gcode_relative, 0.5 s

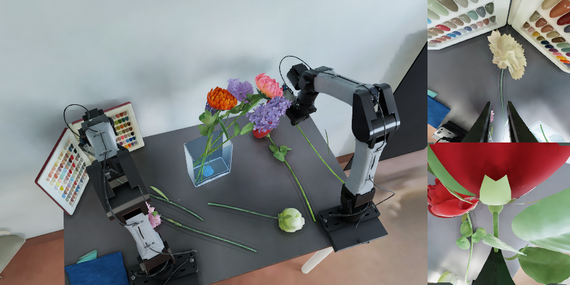R 362 -263 86, 7 6 -100, 24 -97 -4, 0. L 329 398 108, 6 10 -99, 73 -68 -3, 27. Camera -248 223 1001, 55 -16 -82, -28 -96 0

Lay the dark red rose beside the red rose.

T1 G91 G1 X-10.0 Y-8.2 Z-43.9 A-1.6 B-0.8 C-0.2 S0.0
T2 G91 G1 X0.0 Y0.0 Z0.0 A0.0 B0.0 C0.0 S28.0
